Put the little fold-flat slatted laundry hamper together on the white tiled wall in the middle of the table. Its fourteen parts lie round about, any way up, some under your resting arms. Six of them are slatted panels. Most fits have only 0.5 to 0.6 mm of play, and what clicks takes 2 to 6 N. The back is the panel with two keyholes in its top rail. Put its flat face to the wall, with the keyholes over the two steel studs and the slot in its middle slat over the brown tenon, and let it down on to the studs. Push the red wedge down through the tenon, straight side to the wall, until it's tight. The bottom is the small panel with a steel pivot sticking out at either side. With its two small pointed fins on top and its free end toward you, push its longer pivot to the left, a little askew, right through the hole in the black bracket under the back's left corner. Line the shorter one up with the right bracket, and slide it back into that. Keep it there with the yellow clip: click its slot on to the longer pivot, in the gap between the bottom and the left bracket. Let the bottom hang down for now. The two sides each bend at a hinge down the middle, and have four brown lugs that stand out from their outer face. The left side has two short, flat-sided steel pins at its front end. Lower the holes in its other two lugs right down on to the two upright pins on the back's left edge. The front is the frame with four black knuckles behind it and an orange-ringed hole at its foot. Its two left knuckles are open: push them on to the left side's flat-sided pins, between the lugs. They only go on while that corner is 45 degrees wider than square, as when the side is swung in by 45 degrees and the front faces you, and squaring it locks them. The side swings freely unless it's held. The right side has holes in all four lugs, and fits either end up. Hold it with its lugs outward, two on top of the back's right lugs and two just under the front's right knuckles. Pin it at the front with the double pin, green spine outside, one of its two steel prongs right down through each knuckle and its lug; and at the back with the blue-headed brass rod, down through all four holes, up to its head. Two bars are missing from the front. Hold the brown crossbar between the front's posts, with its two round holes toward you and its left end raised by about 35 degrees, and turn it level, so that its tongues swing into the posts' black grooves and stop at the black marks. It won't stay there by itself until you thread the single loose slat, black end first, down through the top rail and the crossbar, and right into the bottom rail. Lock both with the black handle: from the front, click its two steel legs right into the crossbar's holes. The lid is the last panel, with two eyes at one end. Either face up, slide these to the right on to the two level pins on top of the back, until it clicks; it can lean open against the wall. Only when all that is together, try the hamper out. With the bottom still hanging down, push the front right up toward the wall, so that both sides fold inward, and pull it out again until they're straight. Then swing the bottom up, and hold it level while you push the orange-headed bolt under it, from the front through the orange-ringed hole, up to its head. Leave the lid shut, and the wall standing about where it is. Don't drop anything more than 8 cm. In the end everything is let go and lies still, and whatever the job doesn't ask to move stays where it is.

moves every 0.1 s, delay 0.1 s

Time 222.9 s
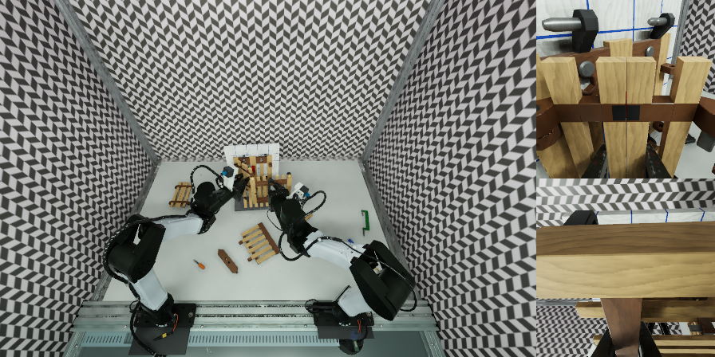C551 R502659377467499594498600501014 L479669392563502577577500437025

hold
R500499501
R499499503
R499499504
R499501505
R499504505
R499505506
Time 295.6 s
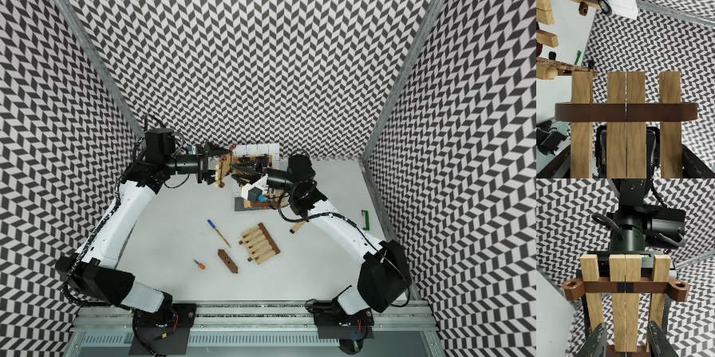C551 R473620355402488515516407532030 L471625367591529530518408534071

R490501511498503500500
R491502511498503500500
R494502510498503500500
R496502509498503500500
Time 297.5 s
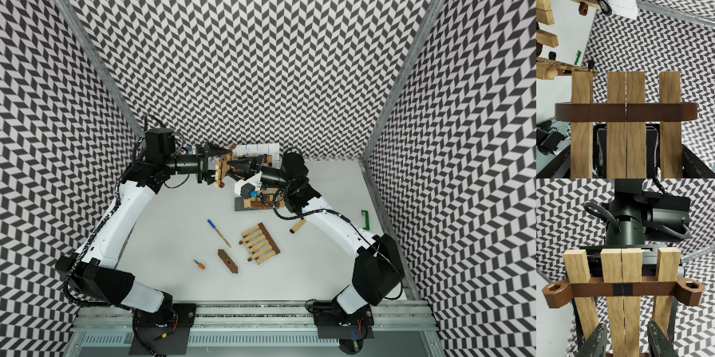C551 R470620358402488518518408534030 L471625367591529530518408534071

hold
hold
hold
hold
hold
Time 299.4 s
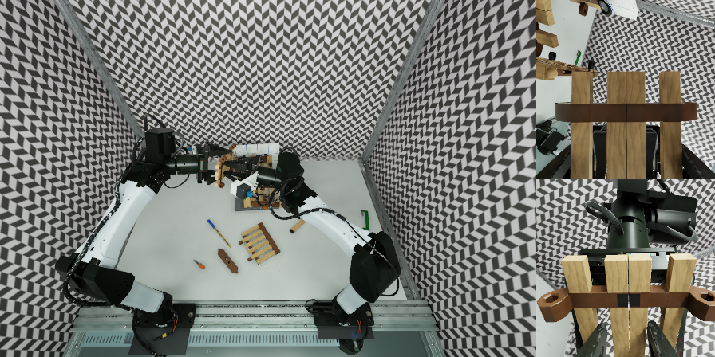C551 R467621359402488518517407533030 L471625367591529531518408534071

R497497500
R499497500
R500498500
R500498500
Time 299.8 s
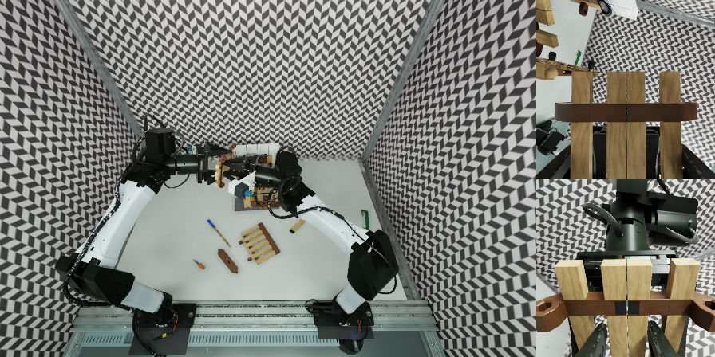C551 R466620359402488517518407533030 L471625367591529531518408534071

hold
hold
hold
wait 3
R500500500499500501470
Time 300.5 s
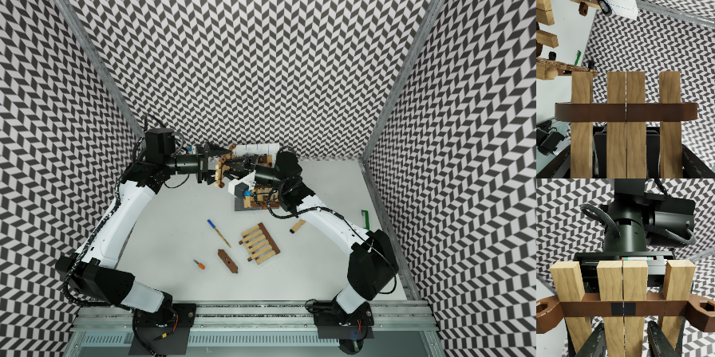C551 R466620359402487517518407532030 L471625367591529531518408534071

R500501500499500501470
R501500500500500501476
R501500500500500501476
R501500500500500501476
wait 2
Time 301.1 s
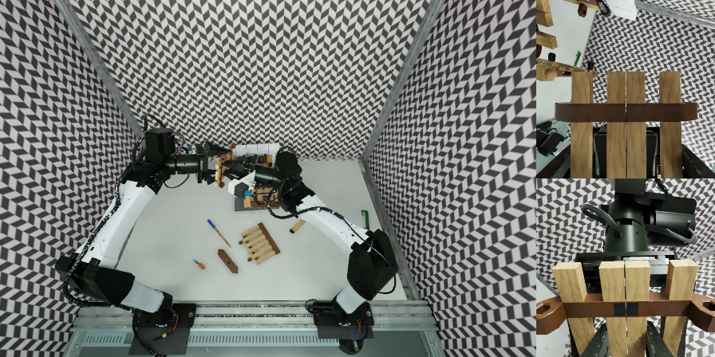C551 R466620359402487517518407533025 L471625367591529531518407533071

hold
hold
hold
hold
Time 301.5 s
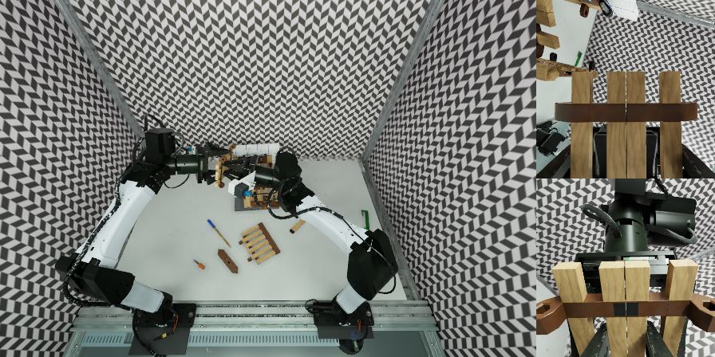C551 R466620359402487517518408534025 L471625367590529531518408534071

hold
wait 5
L500499500500500500514
L499499501500500500513
L499500501500500500512
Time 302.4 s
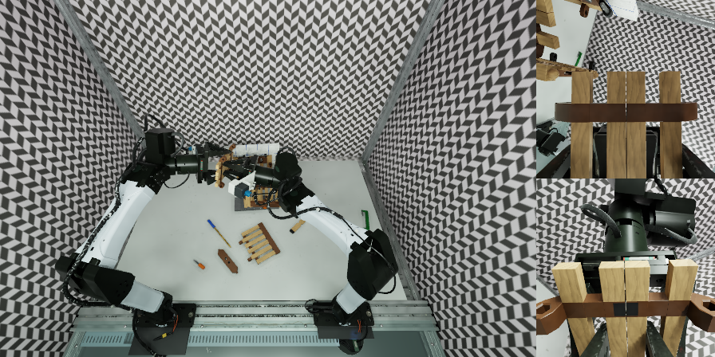C551 R466620358403485517520407532025 L471625367591529531518408534082

hold
R499504501 L496499498
R500504501 L491499495500501500500
R500503501 L486497493
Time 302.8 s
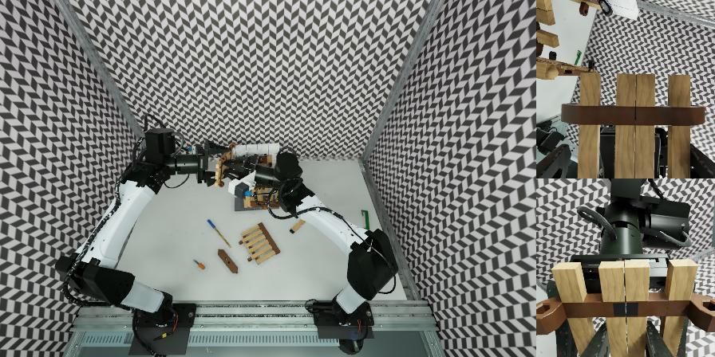C551 R466619358403485517520407532025 L471625367591529530518408534082

R499504500 L483497492
R499503500 L484497490500502501500
L487497490
L492497491
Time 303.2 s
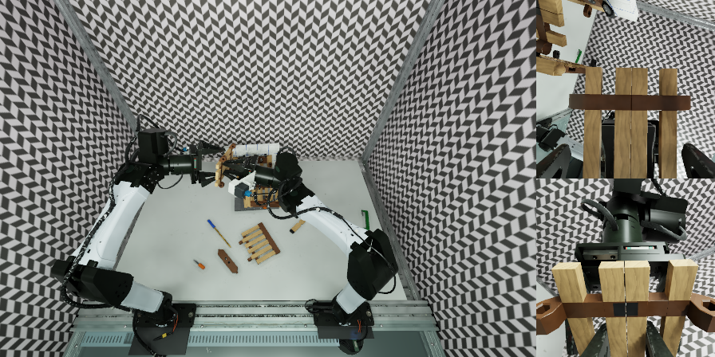C551 R466620358402486517519408533025 L466624366591529530517408535082

L493495493
L492494494502500501500
L489493496503499501500
R500498500 L488493497503499501500
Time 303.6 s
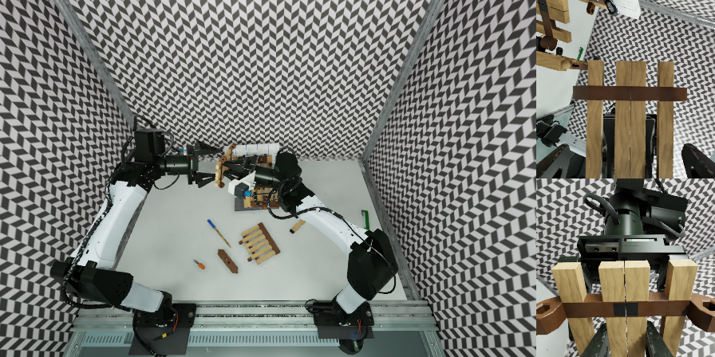C551 R466621359402487517518408534025 L464624365591529530518408535082

L492494496
L495495496
R500498500 L497496496
L497496496
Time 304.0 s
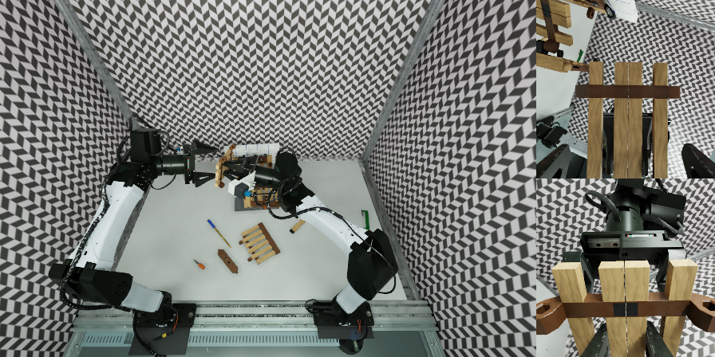C551 R466621359402487517518408533025 L463623365591529531517408535082

L497496496
L497496497
L498496497
L499497498
